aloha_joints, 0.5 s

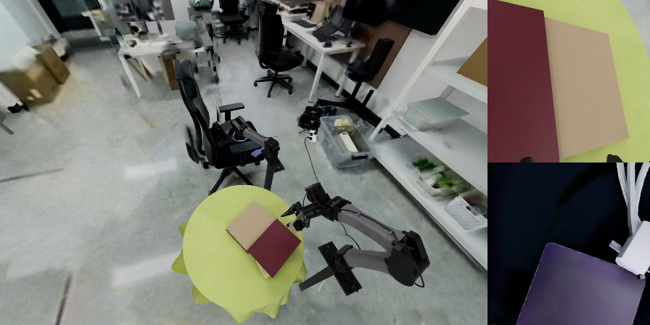R joints -64 184 144 -33 28 62, 178 -896 -227, -31 -42 -85, -76 64 -4, 91. L joints -79 67 45 -37 -44 -95, 175 115 156, 76 -20 -62, 23 -80 55, 47. Camera 476 373 985, -22 -60 -77, -94 35 0
[-1.371, 1.173, 0.777, -0.643, -0.772, -1.660, 0.51, -1.118, 3.207, 2.517, -0.582, 0.481, 1.081, 0.99]

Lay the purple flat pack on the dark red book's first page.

[-1.371, 1.173, 0.777, -0.643, -0.772, -1.660, 0.52, -1.118, 3.207, 2.522, -0.583, 0.480, 1.081, 0.55]
